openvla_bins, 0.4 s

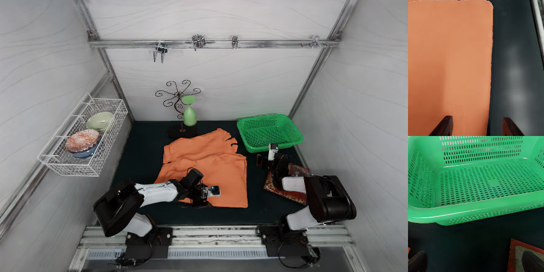R 360 117 953, 3 -37 93, 100 3 -3, 94. L 29 321 826, 67 50 55, -2 75 -66, 51. Camera 881, 0 -66 -75

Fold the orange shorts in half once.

128 128 128 128 128 128 255 135 134 128 125 134 136 136
